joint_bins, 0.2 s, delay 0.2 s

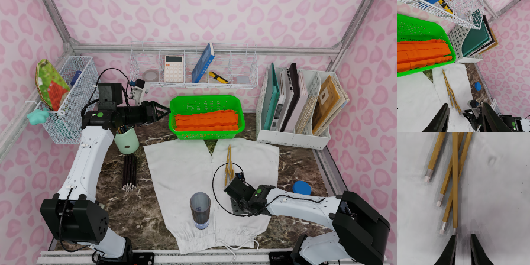R joints 51 81 39 -32 16 40, 205 -124 25, 38 4 -93, 16 -99 2, 19. L joints -2 89 96 -43 52 -20, 395 157 356, 46 -80 -37, -42 -57 71, 42. Camera -128 40 876, 64 0 -77, 0 -100 -1

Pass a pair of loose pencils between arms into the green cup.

128 128 128 127 128 128 53 128 127 126 129 126 127 114
